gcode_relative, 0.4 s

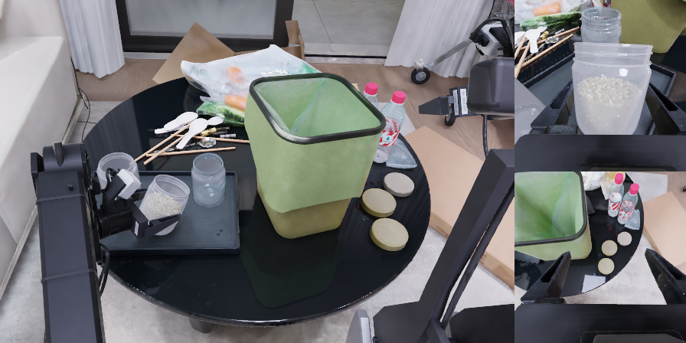R 417 -156 369, 74 18 -65, 23 -97 0, 100. L 449 343 74, 62 -75 -24, -77 -64 -1, 86. Camera -130 191 719, 73 -5 -68, -1 -100 6

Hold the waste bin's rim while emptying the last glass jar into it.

T1 G91 G1 X0.0 Y0.0 Z0.0 A0.0 B0.0 C0.0 S101.0
T2 G91 G1 X-6.4 Y7.4 Z-2.9 A0.0 B0.0 C0.0 S83.5
